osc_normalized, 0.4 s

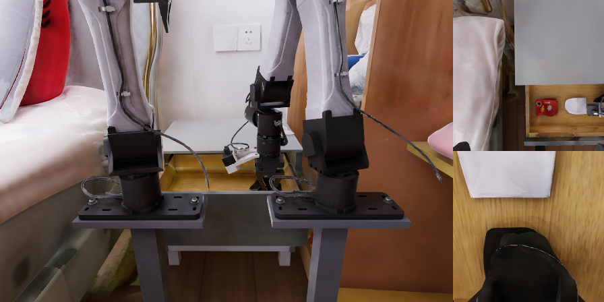R 235 -77 254, 2 0 -100, 100 -1 2, 55. L 270 201 638, 47 -1 -88, -3 -100 0, 92. Camera -409 -1 594, 93 4 -35, 3 -100 -3

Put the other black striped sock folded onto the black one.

[-0.004, -0.002, -0.002, 0.004, -0.002, 0.002, -0.10, 0.000, 0.000, 0.000, 0.000, 0.000, 0.000, -1.00]
